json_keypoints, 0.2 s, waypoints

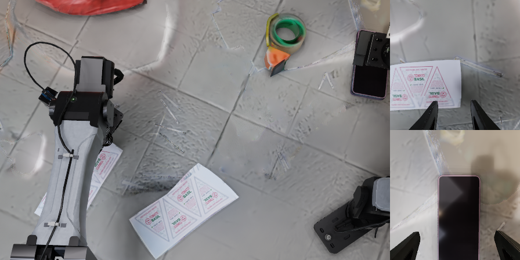R 254 -537 71, 30 -28 -91, -67 -74 0, 92. L 425 71 72, 21 12 -97, 44 -90 -1, 42. Camera 114 24 950, 23 -14 -96, -53 -85 0
{"right": {"points": [218.1, -503.8, 180.0, 292.3, -495.5, 70.6, 216.6, -578.3, 70.5]}, "left": {"points": [399.5, 56.2, 188.8, 438.5, 42.6, 72.0, 411.3, 98.5, 72.9]}}

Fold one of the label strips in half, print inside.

{"right": {"points": [216.8, -505.9, 172.2, 291.0, -498.9, 62.7, 213.9, -580.5, 62.7]}, "left": {"points": [399.3, 54.7, 177.1, 438.7, 41.8, 60.4, 411.0, 96.6, 61.1]}}
